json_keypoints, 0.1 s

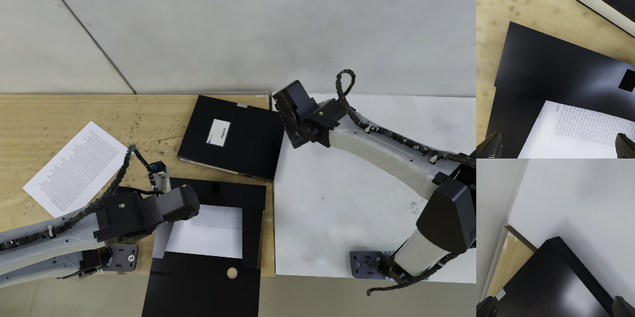R 398 -135 104, 52 2 -85, -75 -45 -47, 93. L 144 177 101, 30 -7 -95, 23 -96 14, 93. Camera 57 3 737, 33 2 -95, 2 -100 -2
{"right": {"points": [335.4, -137.1, 205.9, 441.0, -109.4, 130.5, 355.8, -160.5, 77.0]}, "left": {"points": [108.2, 185.3, 215.8, 156.9, 123.2, 109.3, 130.4, 231.7, 93.6]}}

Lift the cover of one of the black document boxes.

{"right": {"points": [339.5, -132.1, 189.6, 445.8, -104.9, 115.1, 360.6, -155.8, 60.8]}, "left": {"points": [184.2, 165.1, 218.2, 242.6, 91.9, 124.2, 211.3, 195.9, 92.0]}}
